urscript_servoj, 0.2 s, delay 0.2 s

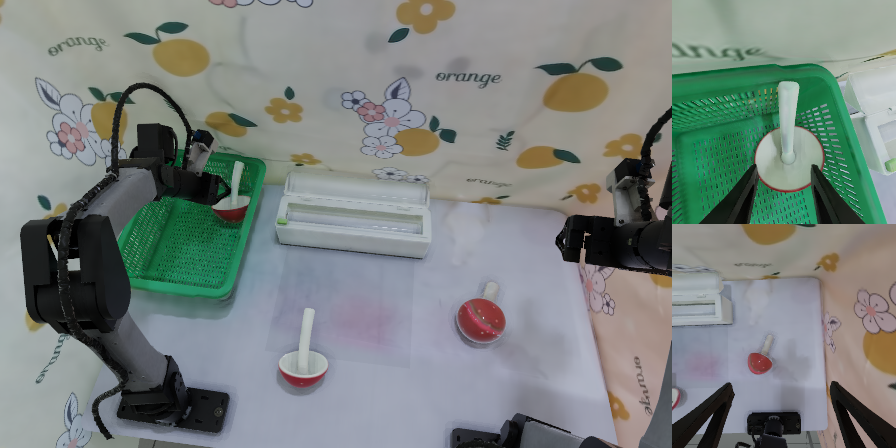R joints -12 77 98 -84 -6 -10, 276 -350 315, 47 1 -88, -1 -100 -1, 93. L joints 11 102 72 -30 24 16, 435 328 113, 52 -31 -79, -25 -95 20, 50. Camera -69 -8 864, 51 7 -86, 14 -99 0
servoj([-0.2181, 1.3441, 1.7117, -1.4593, -0.1089, -0.1778]) # right
rq_move(0) # right
servoj([0.1971, 1.7884, 1.2500, -0.5178, 0.4140, 0.2840]) # left
rq_move(119) # left

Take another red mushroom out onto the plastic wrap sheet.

servoj([0.1442, 1.8759, 1.2671, -0.4097, 0.3646, 0.2173]) # left
